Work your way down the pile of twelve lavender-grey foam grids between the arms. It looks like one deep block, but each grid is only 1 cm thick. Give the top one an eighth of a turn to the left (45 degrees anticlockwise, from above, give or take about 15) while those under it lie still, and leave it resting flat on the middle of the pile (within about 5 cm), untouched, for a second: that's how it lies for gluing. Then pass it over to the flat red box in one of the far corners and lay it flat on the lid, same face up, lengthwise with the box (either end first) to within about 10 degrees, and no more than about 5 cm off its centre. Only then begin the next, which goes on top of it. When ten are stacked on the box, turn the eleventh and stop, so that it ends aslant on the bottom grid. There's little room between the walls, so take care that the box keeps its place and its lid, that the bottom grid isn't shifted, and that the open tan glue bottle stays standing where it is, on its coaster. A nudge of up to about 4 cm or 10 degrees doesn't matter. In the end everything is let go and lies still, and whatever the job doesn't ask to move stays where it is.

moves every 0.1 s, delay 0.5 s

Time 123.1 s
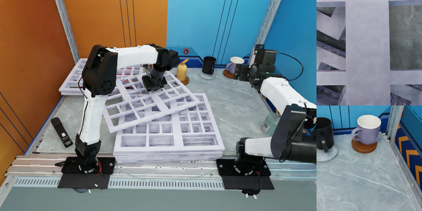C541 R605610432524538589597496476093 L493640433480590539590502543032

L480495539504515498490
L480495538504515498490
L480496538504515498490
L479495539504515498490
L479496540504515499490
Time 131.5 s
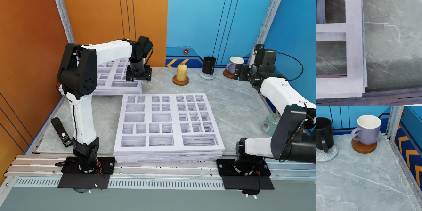C541 R605610432524538589597496476093 L482634443504589546600497497070

L517510464499493504500
L517510464499493504500
L517509465499494504500
L518509467499494504500
L519508468500494504500
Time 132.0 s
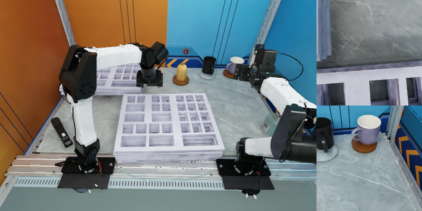C541 R605610432524538589597496476093 L495634430505588547600496498070

L521510469500494505500
L520513469500495506500
L520514469500495507500
L519513469500495507500
L517515472500495507500
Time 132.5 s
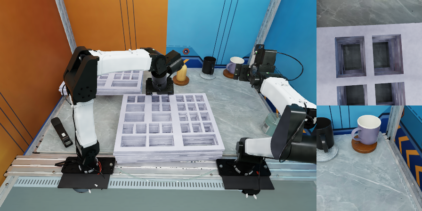C541 R605610432524538589597496476093 L506633416505588546600495499070

L514517474500495507500
L506528482501495507500
L500534490501495507500
L496535496501496507500
L494536499502497507500
